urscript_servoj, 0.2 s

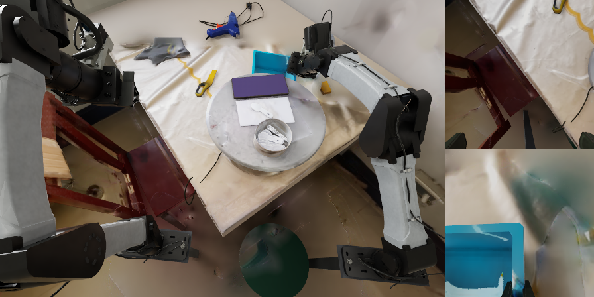R joints 19 147 134 -33 3 26, 630 -103 84, 67 17 -72, -4 -96 -27, 9. L joints 14 77 99 -85 5 10, 271 361 305, 47 2 -88, 4 -100 0, 92. Camera -29 85 658, 46 7 -88, 9 -100 -4
servoj([0.3337, 2.5740, 2.3420, -0.5750, 0.0595, 0.4503]) # right
rq_move(231) # right
servoj([0.2413, 1.3353, 1.7226, -1.4759, 0.0889, 0.1793]) # left
rq_move(0) # left

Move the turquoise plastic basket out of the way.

servoj([0.3319, 2.5693, 2.3441, -0.5627, 0.0613, 0.4555]) # right
rq_move(255) # right
